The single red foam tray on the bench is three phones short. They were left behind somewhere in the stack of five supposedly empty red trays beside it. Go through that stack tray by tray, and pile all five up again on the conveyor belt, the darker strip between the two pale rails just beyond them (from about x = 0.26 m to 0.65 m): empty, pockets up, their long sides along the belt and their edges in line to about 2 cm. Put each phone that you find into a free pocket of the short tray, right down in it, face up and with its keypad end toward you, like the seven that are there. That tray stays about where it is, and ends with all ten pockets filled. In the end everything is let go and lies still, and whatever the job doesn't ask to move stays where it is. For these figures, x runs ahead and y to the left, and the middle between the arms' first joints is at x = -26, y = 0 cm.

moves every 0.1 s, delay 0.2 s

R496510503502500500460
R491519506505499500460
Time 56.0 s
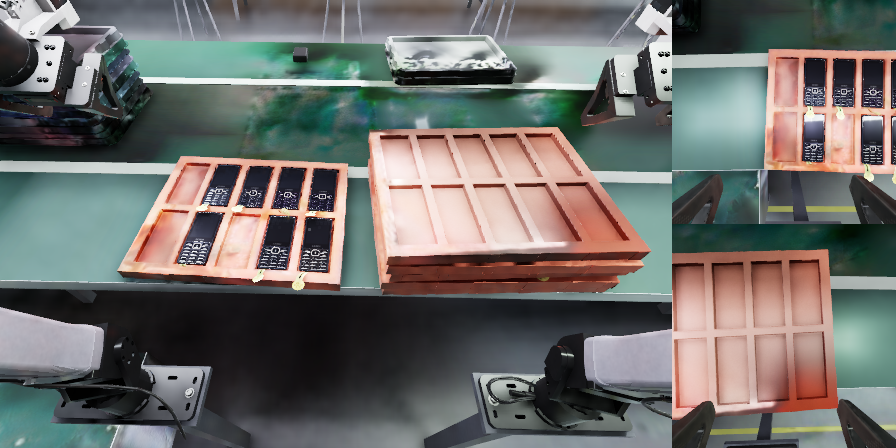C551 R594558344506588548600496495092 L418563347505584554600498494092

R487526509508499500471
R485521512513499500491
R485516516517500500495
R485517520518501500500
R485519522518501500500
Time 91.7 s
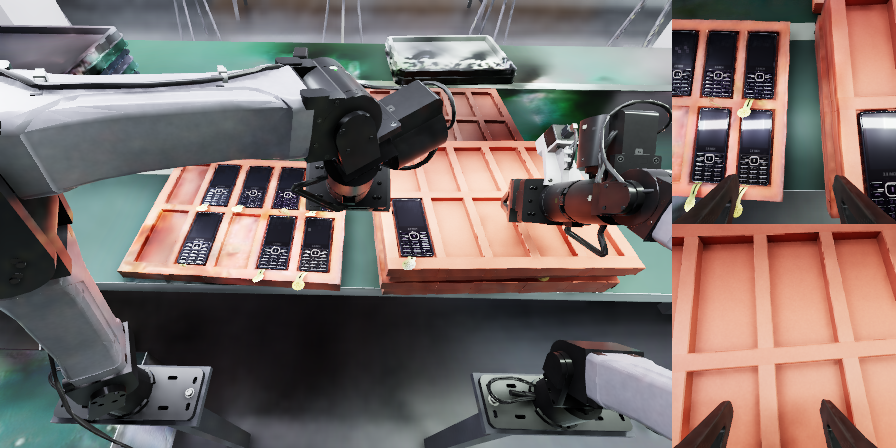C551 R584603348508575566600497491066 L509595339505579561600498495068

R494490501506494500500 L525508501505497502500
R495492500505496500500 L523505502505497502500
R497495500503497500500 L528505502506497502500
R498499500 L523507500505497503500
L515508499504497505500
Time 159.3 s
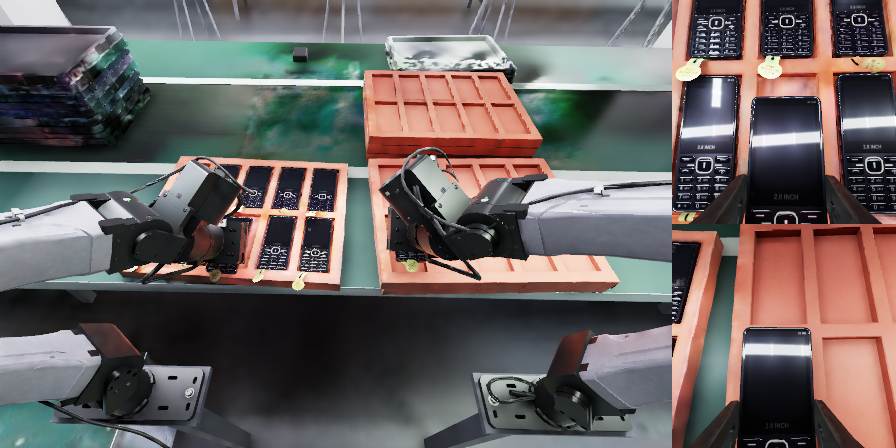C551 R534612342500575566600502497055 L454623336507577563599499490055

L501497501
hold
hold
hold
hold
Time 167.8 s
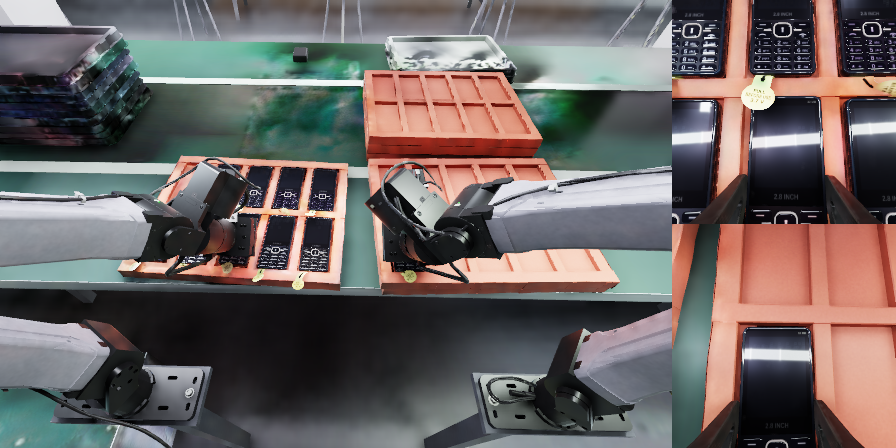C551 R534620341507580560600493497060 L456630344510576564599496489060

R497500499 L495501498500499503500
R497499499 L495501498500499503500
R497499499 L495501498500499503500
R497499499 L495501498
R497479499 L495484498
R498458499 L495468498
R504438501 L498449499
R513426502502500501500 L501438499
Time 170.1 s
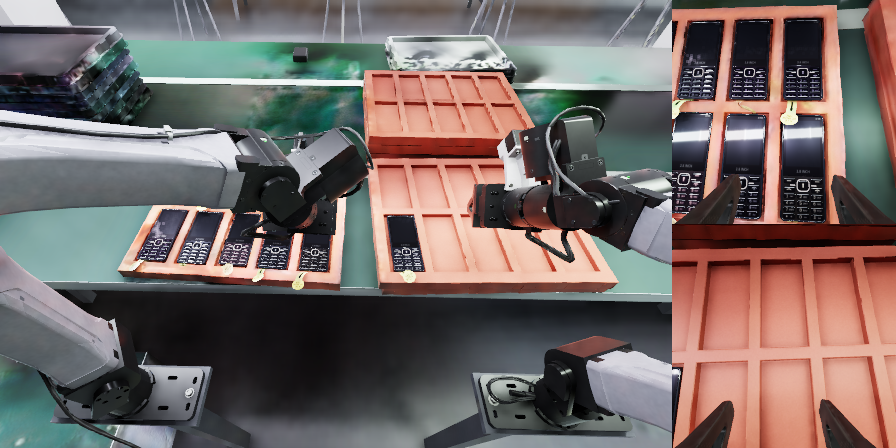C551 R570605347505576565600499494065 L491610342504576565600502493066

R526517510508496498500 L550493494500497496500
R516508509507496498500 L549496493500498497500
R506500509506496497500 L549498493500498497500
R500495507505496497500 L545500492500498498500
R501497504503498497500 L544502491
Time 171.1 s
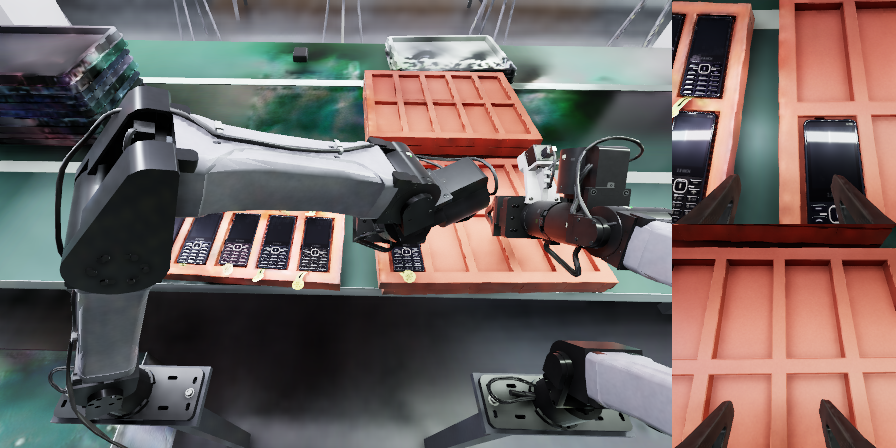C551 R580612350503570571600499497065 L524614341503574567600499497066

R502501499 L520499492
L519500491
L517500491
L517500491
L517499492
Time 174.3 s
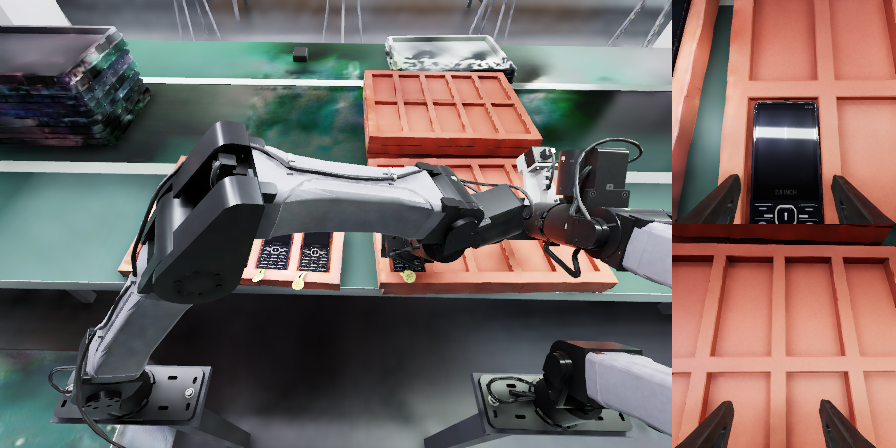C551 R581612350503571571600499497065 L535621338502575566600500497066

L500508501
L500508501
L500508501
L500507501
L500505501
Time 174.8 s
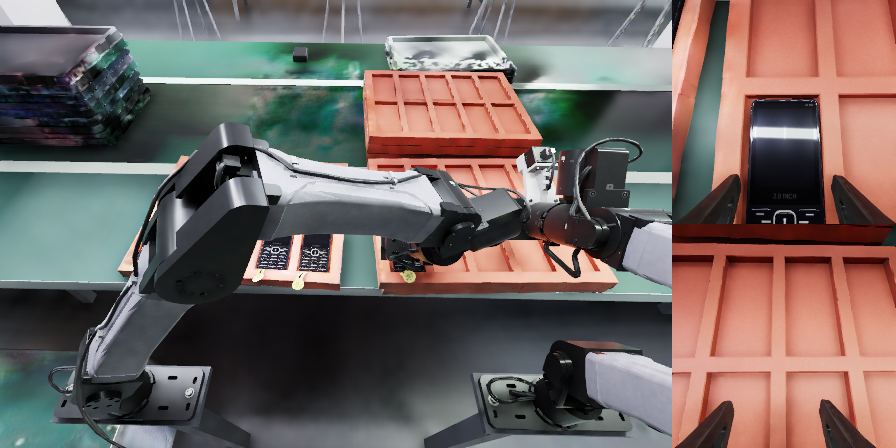C551 R581612350503571571600499497065 L535623338502575566600499497066

L500503501
L500502501
L500502500
L500502500
L500502500
L500502500
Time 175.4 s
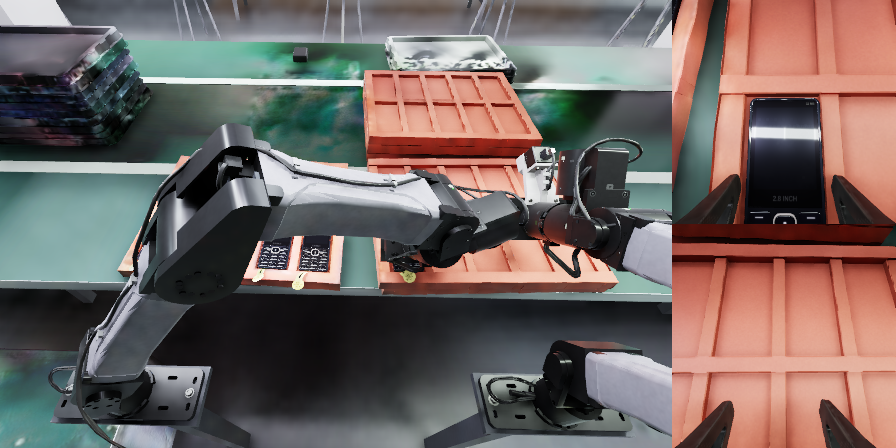C551 R581612350503571571600499497065 L535624338502574567600499497066

L501502499
L501502499
L501502499
L501502499
L501502499
L501502499500500499460
L500502499500500499460
L499502499499500500460
L499502499499500500460
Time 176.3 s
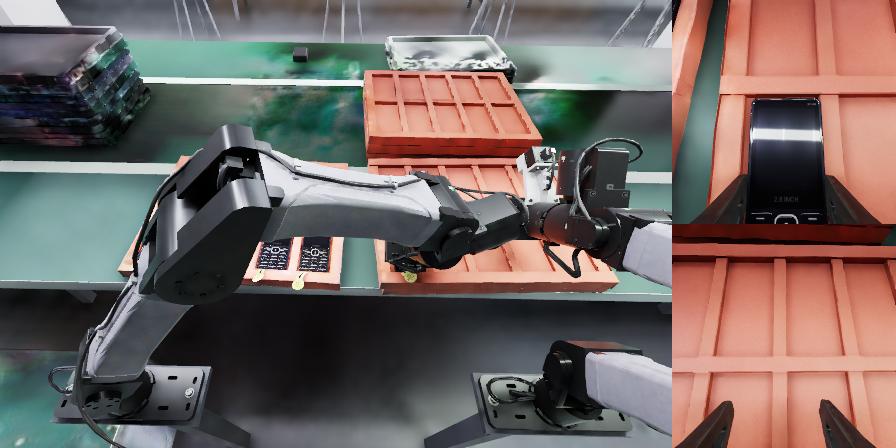C551 R581612350503570571600499497065 L536624338503574568600499498054

L500502499499500500460
L501487499500500497490
L502472499501500494490
L501450500501500492490
L499428502502500491490
L486427507502501491490
L472430513503501492490
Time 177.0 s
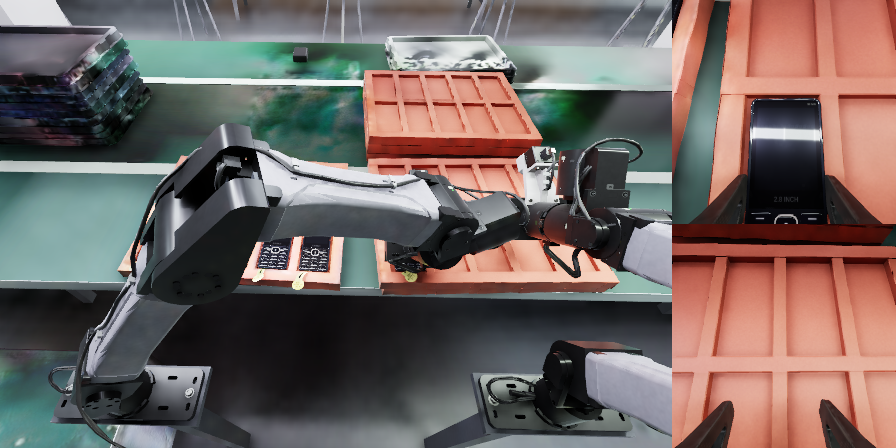C551 R581612350503570571600499497065 L536623338504574567600497498055

L463441516504500495490
L458457520504500498490
L460469521504501499490
L463474519504503498490
L463470520505503496490
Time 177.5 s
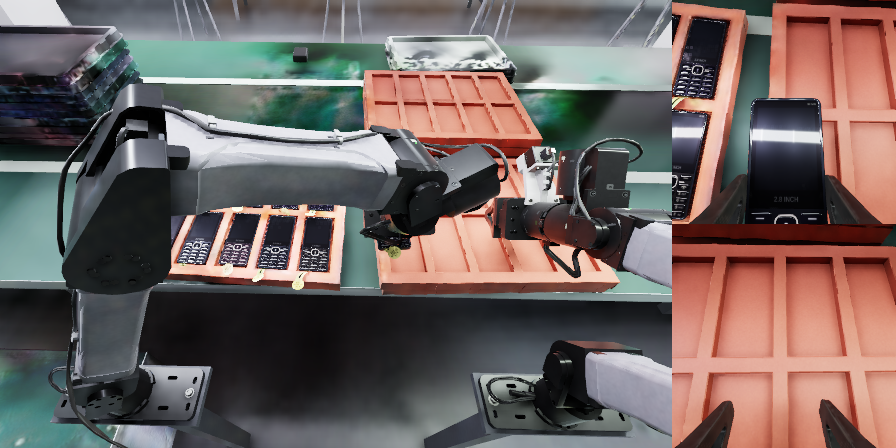C551 R581612350503570571600499497065 L525610341505574567600494499055

L465466522506503494490
L465464523507503494490
L477466519507503494490
L477468518507503495490
L474471518506504495490
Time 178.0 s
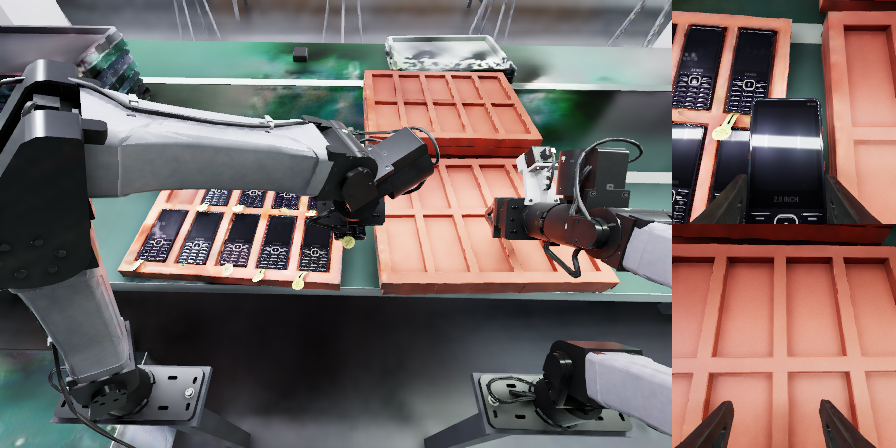C551 R581612350503570571600499497065 L507611347503575566600497499055

L465472520506504496490
L473469519507503496490
L476468520508503495490
L476470520508504495490
L466472521507504496490
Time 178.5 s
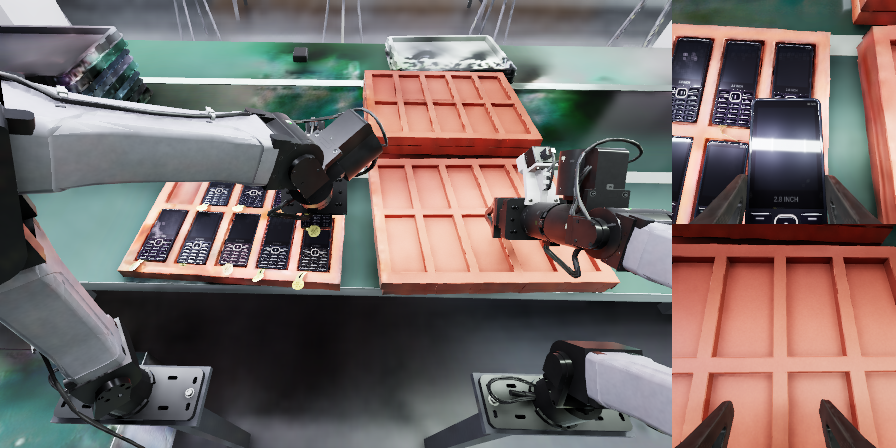C551 R581612350503570571600499497065 L494610352503575567600498498055

L474471519507503496490
L476469519508504496490
L476470519508505496490
L466472521508504496490
L474471519508503496490
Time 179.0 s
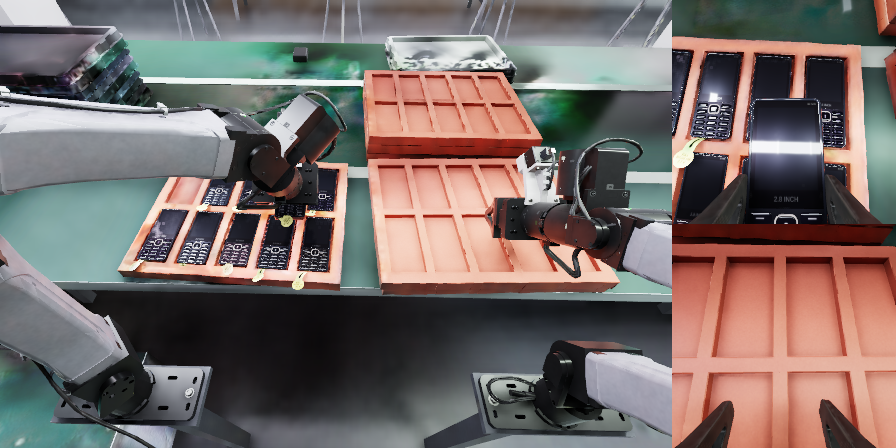C551 R581612350503570571600499497065 L481610357503575567600499497055

L476470519509504496490
L476471520509506496490
L467472523509505497490
L475471520509504497490
L478470520510505497490
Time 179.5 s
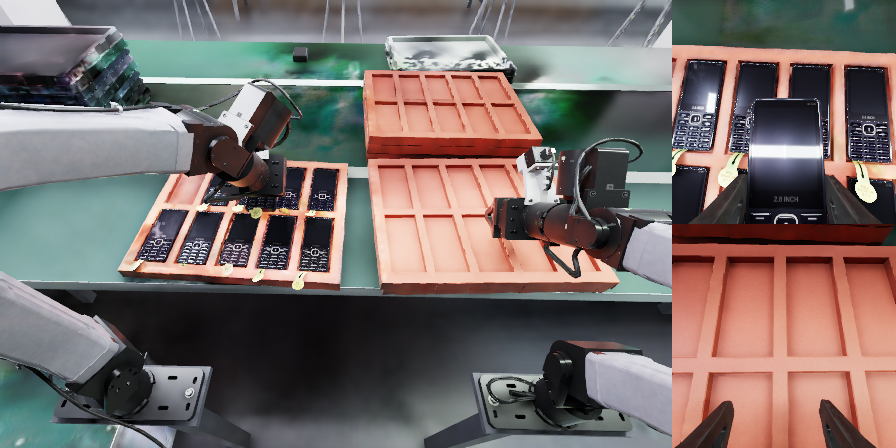C551 R581612350503571571600499497065 L467611362503575566600499497055

L476470521510506497490
L467470523510505497490
L475469521511505498490
L478469520511506498490
L476469521511507498490
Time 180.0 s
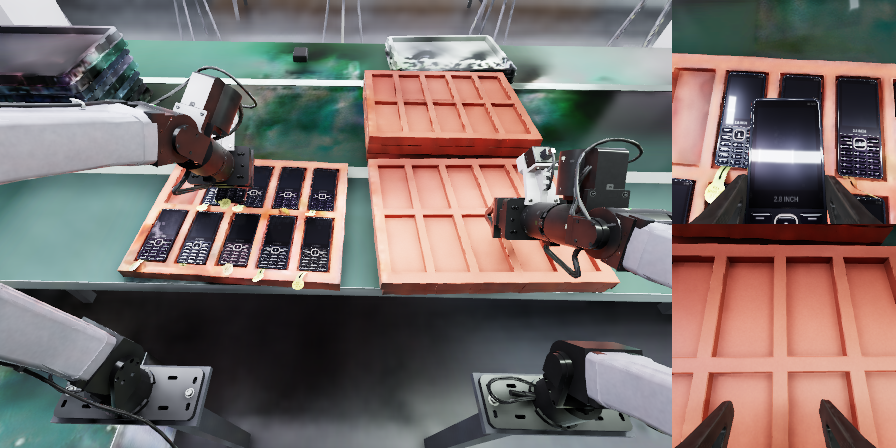C551 R581612350503571571600499497065 L452611368502575566600500498055

L467469525511506498490
L474469522512505499490
L477470522512506499490
L476471524511507500490
L466473526511506500490
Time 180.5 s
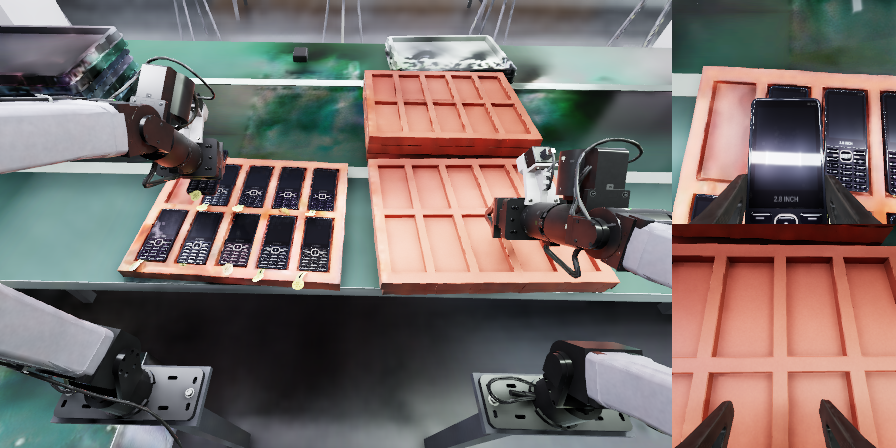C551 R581612350503571571600499497065 L439611372502575566600500497055

L473474524510505501490
L479481526510506500490
L481486529511507500490
L476490531512507500490
L479485528512505501490
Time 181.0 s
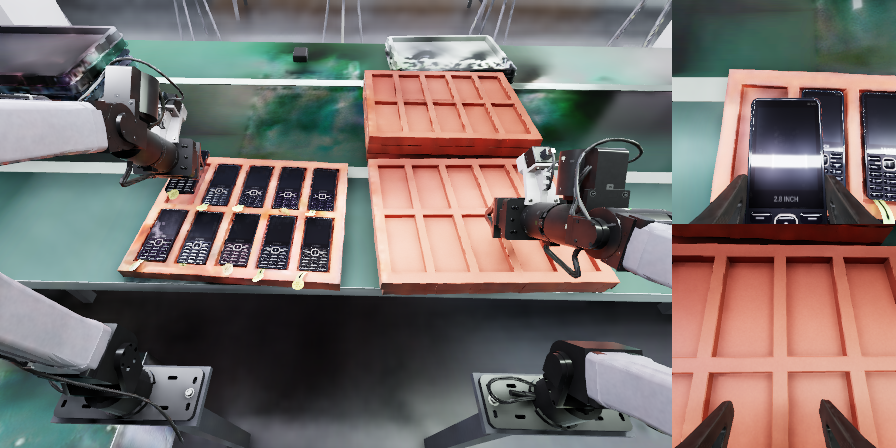C551 R581612350503571571600499497065 L427613375503576565600499495055

L490487524512506501490
L499490520511506501490
L500494518510505500490
L498497514508503500490
L497493515508503500490
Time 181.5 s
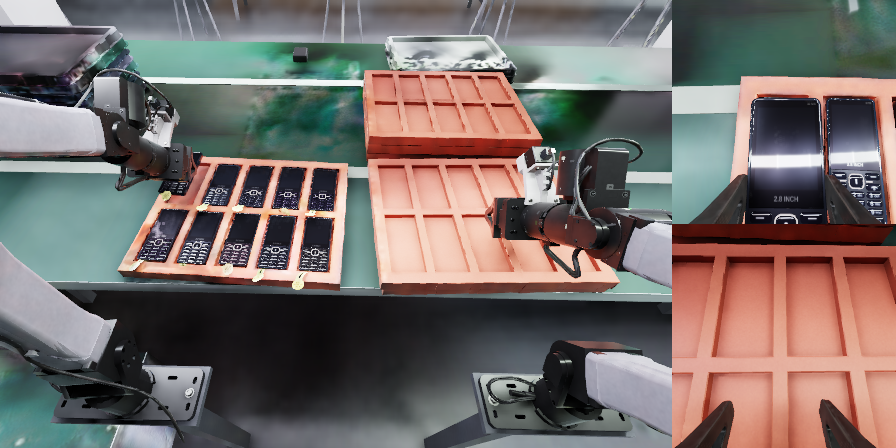C551 R581612350503571571600499497065 L421619379505574567600499493055

L497489516509503501490
L497487516509503501490
L497488514509502501490
L497489514508502500490
L497489514508502500490
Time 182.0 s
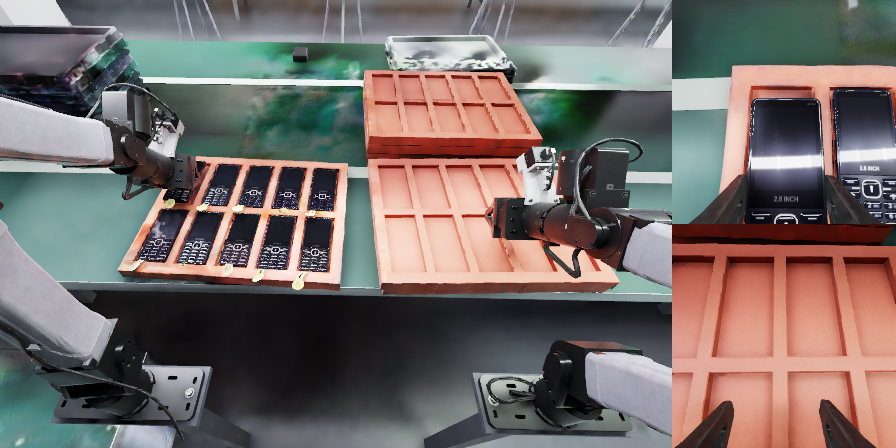C551 R581612350503571571600499497065 L421625379506575566600499492055

L497486514508502500490
L497483514508502500490
L498481514509502500490
L498481514508502500490
L498481513508502501490
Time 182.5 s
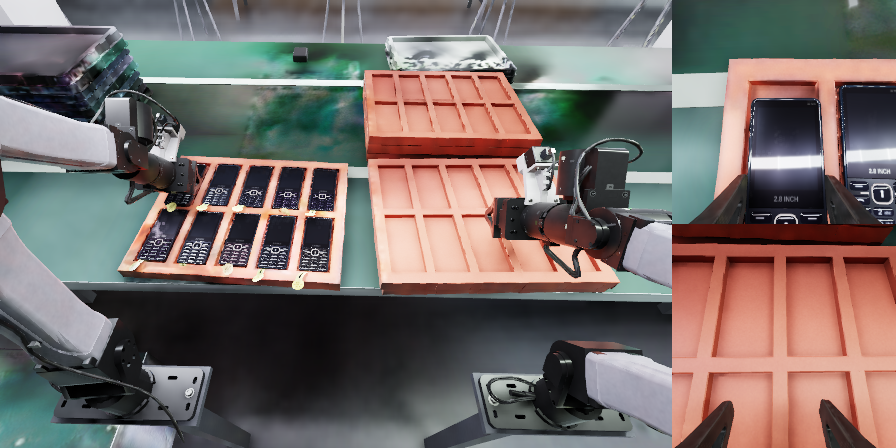C551 R581612350503571571600499497065 L420627379506575566600499492055

L498481513508502501490
L498482512507502501490
L499484510506502500490
L500485508505501500490
L500486508504501500490
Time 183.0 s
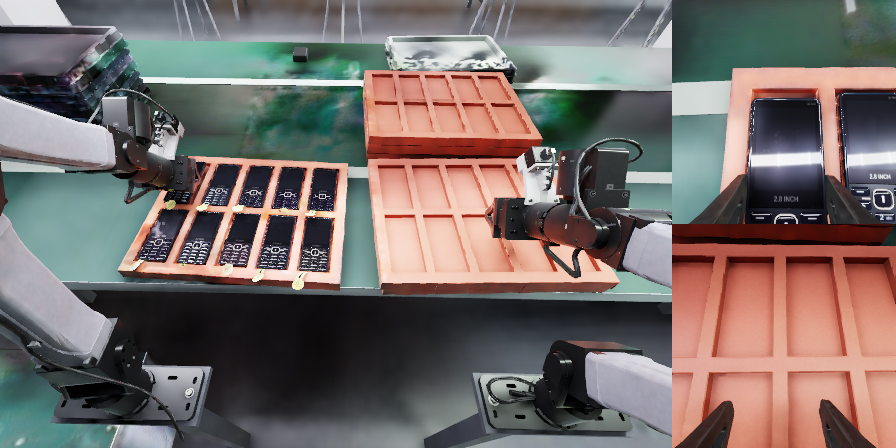C551 R581612350503571571600499497065 L420626381506573568600499491055

L500487507504500500490
L500489505503500500490
L500493502
L500495501
L500496500
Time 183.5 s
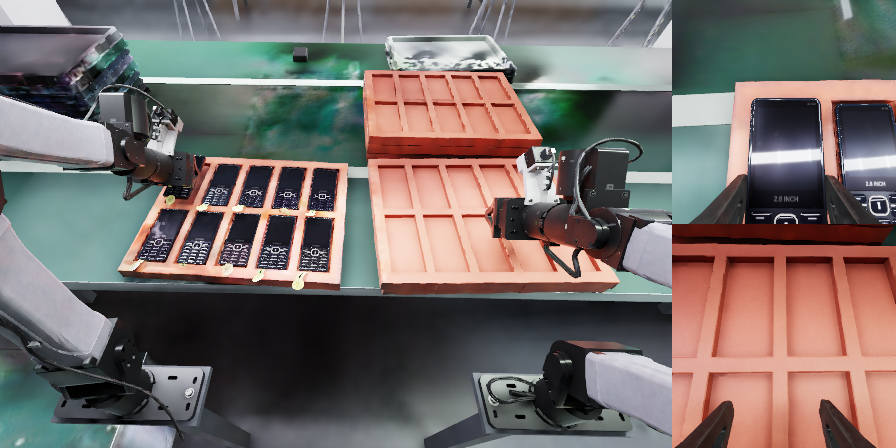C551 R581612350503571571600499497065 L420624383507571570600500490055

L500498500
hold
L500502499
L500502498
L500502498
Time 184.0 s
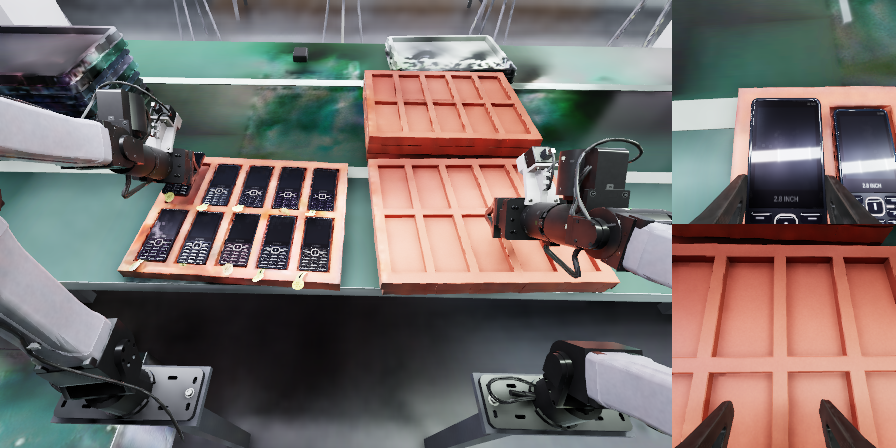C551 R581612350503571571600499497065 L420622383507570571600500490055

L500502498
L500502499
L500502499
L500502499
L500502499
R501505501500500499469 L499506500
R501511501500500500469 L499511502497500500490
R501515501501500500483 L499516502496500500490
R501516502 L499519502495500500490
R501512504 L499524499493500499490
R501505507 L499523498494500499490
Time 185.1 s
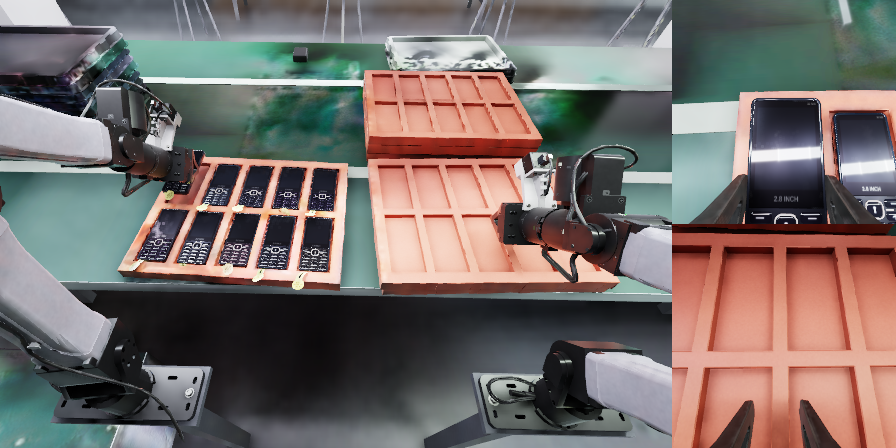C551 R580616348503571570600499497035 L420622384507569572600500490055

R501504507 L499522498494500499490
R501506506 L500522498494500500490
R501509505 L500523498494500500490
R501510505 L500524498494500500490
R502506505 L500520498494500500490
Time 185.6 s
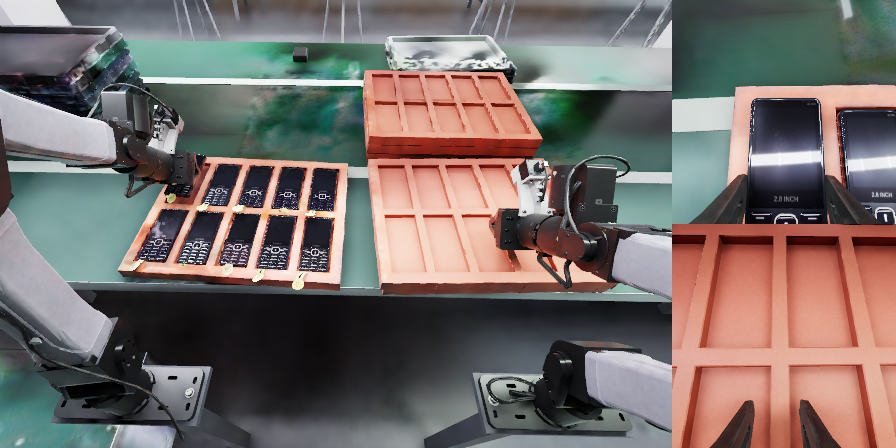C551 R581619349503571570600499497035 L419625384507572569600499490055

R502503505 L500517498495500500490
R501500505 L500514498496500500490
R501501504 L500515497496500500490
R501502503 L500516496496500500490
R500502503 L500516496496500500490
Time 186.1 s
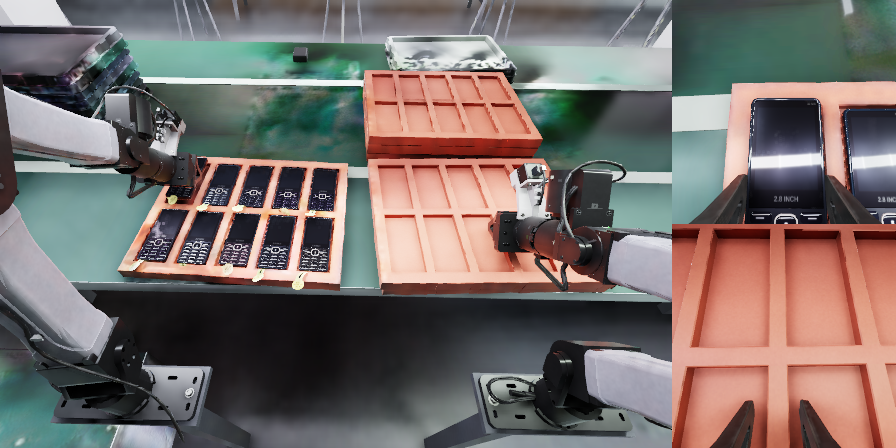C551 R581620349504571571600499496035 L419627385508573568600499490055

R500501503 L500514497496500500490
R500500502 L500510497
L500510497
L500510497
L500510497
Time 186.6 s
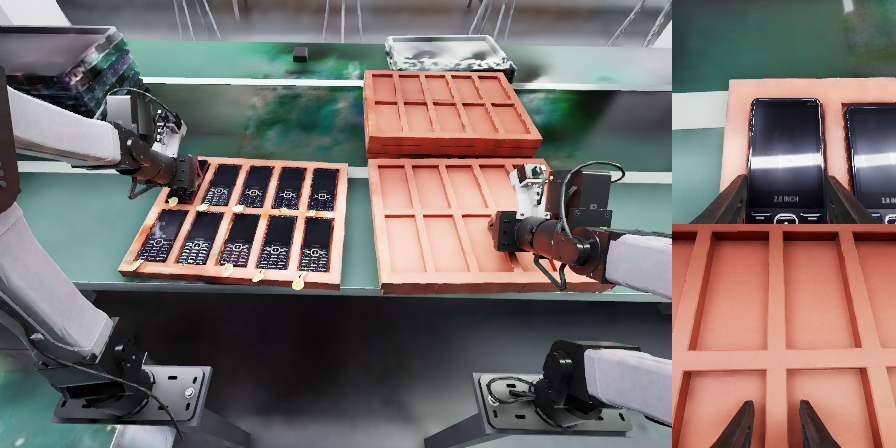C551 R581621350504570571600499496035 L419628385508573567600499490055

L500510497
L500510497
L500510497
L500510497
L500510497
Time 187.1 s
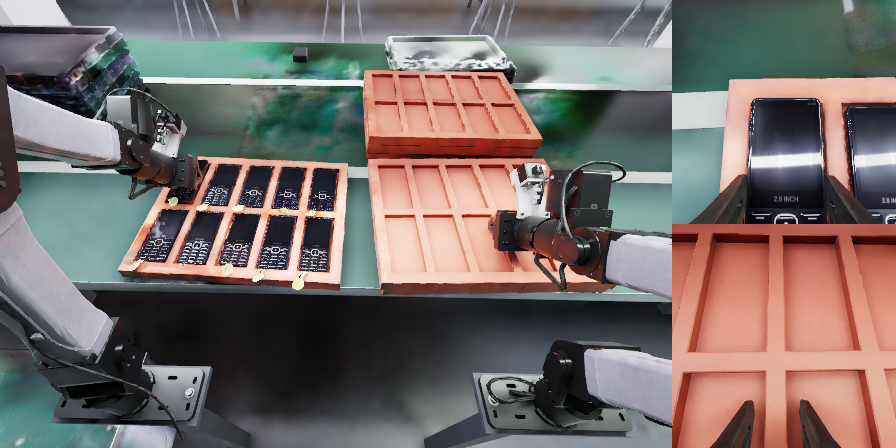C551 R581620350504570572600498497035 L419628385508573567600499490055

L500510497
L500498497501500501490
L501486496504500501490
L501487496504500501490
L500487496504500501490
L501488496504500501490
L501489496503500501490
L501489496503500501490
L501489496503500501490
L500490497503500501490
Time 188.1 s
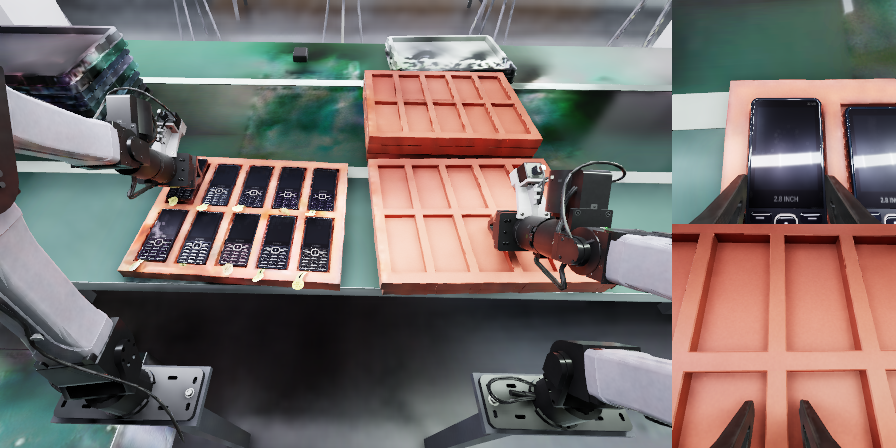C551 R581620350503570572600498497035 L419627384508573568600499490055

L500494498
hold
hold
hold
hold
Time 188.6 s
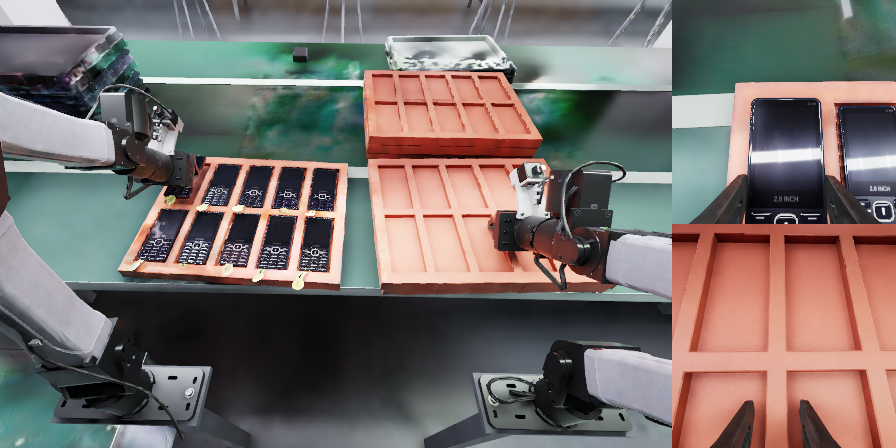C551 R581620350503570572600498497035 L419625383507572569600499490055

hold
L500505502499501500490
L500509502
L500512502497500500490
L500515502497500500490
L500518502495500500490
L500520502495500500490
L500520502495500500490
L499516503496500500490
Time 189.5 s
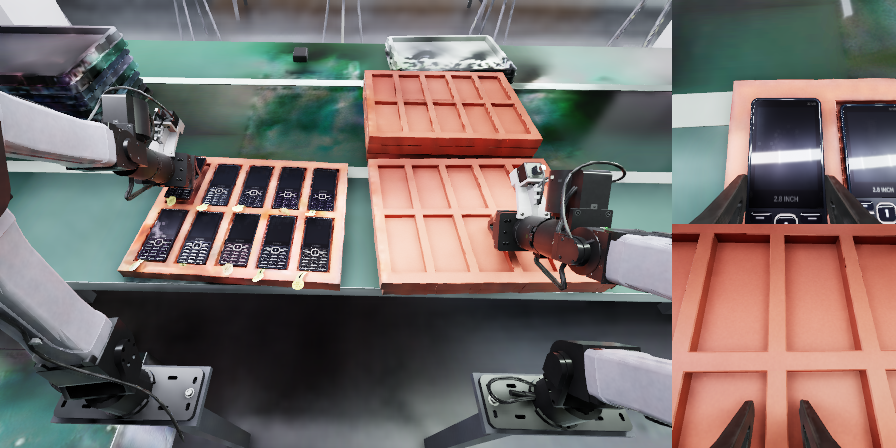C551 R581620350503570572600498497035 L419626383508572569599499490055

L499512504
L499511503
L499509503
L499509503
L499509503
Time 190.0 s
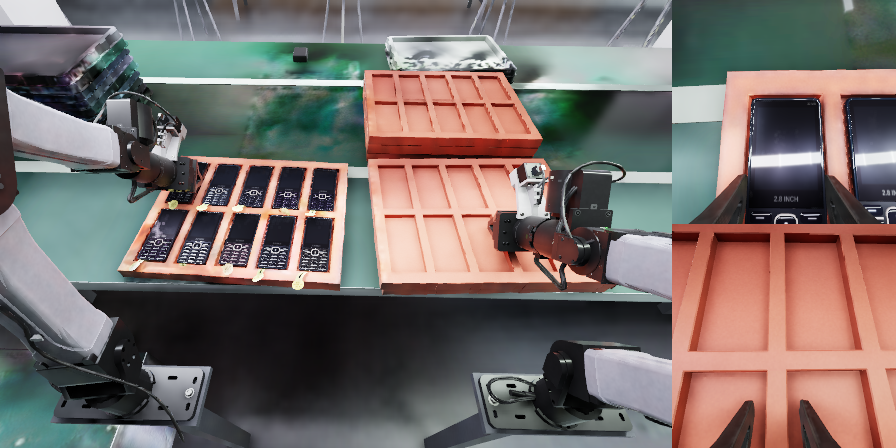C551 R581620350503570572600498497035 L419629383508574567599499490055

L499507503
L499504503
L499502502
L499503500
L500502499
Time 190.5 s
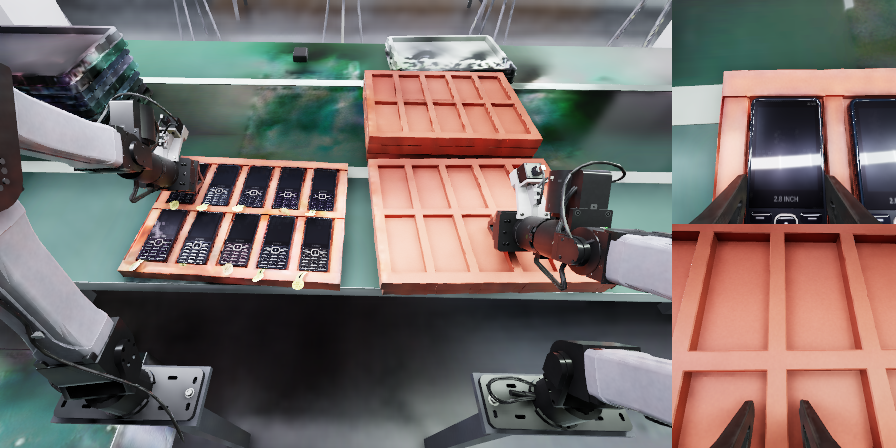C551 R581621350503570571600498497035 L419630384508574566599499490055

L500502499
L500502499
L499502499
L500502499
L500502499
L500502499
L500502499
R500500500500500500465 L500502499499500500514
R500500500500500500465 L500502499499500500512
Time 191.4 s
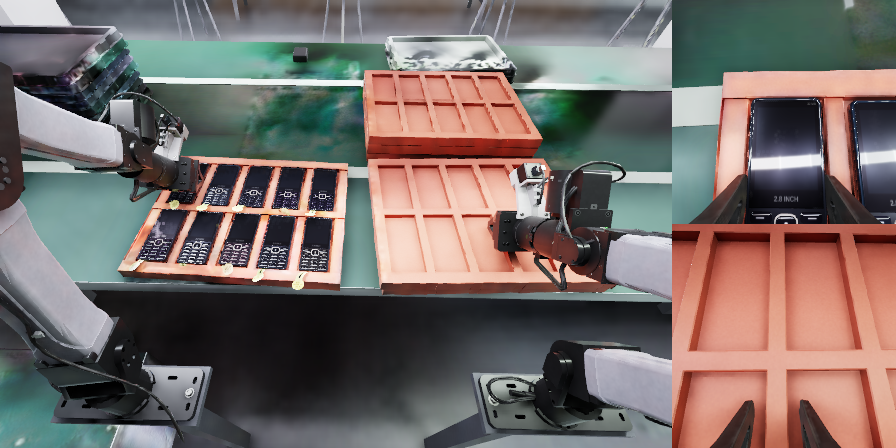C551 R581621350503570571600498497035 L419630384508575566599499490055

R500500500500500500485 L500502499499500500511
R500501500500500500486 L503503497
R500500500500500500486 L503503497
L503502497
L503503497
L503503497
L503502497
L503503497
R500484500501500500490 L503480497
R500467500502500500490 L503458497
R500445500504500500490 L505439488
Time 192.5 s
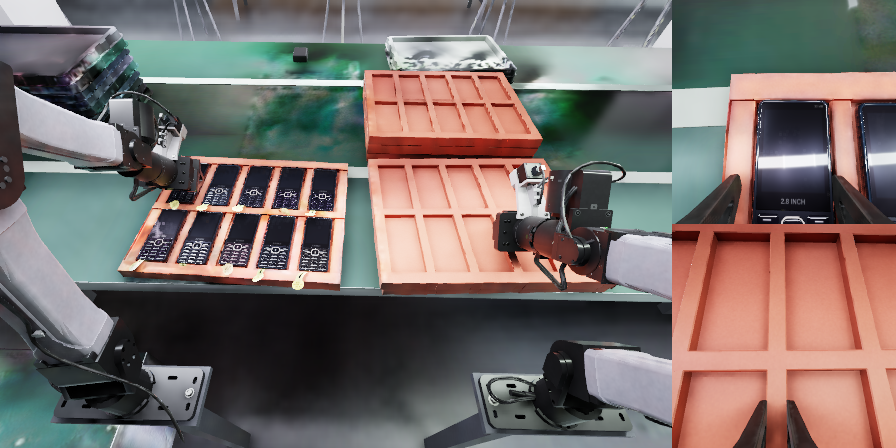C551 R581621350503570571600498497015 L418630385506575566600500491065

R500426504507500499490 L507424478500500499500
R500414515511500499490 L511423460499499499500
R500412522512500499490 L515431448496498498500
R500434530509501500490 L516449444494498498500
R500455536507501500490 L513461446492497498500
